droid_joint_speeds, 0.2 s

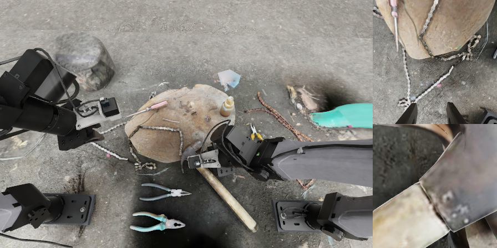R joints 56 98 35 1 -5 -46, 167 -82 228, 17 44 -88, 95 16 27, 28. L joints -33 68 56 -62 6 34, 193 229 390, 17 -23 -96, -92 -38 -7, 36. Camera 37 -12 808, 40 1 -92, 3 -100 0

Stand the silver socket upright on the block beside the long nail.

[0.00, 0.00, 0.00, 0.00, 0.00, 0.00, 0.69, 0.05, -0.23, -0.08, -0.18, 0.02, 0.04, 0.61]
